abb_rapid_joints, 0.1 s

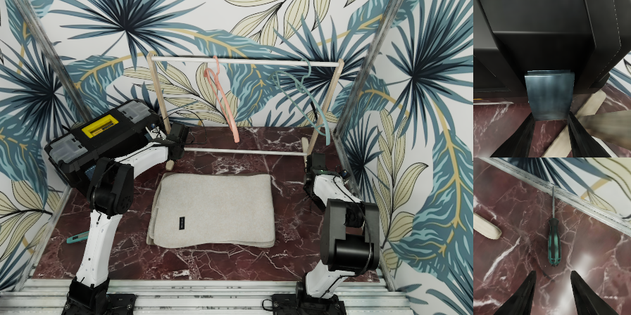R joints -7 92 56 -34 23 50, 332 -410 69, 25 -43 -87, -87 -49 -1, 48. L joints -21 137 109 -27 -50 -50, 571 224 81, 61 58 -54, 70 -71 3, 45. Camera -144 -86 884, 63 -1 -77, 0 -100 1
T_ROB_R: MoveAbsJ [-6.6,91.6,56.0,-34.1,23.1,49.9], vmax, fine, tool0;
T_ROB_R: g_MoveTo 47.9;
T_ROB_L: MoveAbsJ [-20.9,136.9,109.1,-26.9,-49.9,-49.9], vmax, fine, tool0;
T_ROB_L: g_MoveTo 44.7;

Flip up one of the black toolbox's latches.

T_ROB_R: g_MoveTo 48.3;
T_ROB_L: MoveAbsJ [-20.8,136.3,108.5,-26.9,-49.5,-50.1], vmax, fine, tool0;
T_ROB_L: g_MoveTo 33.5;
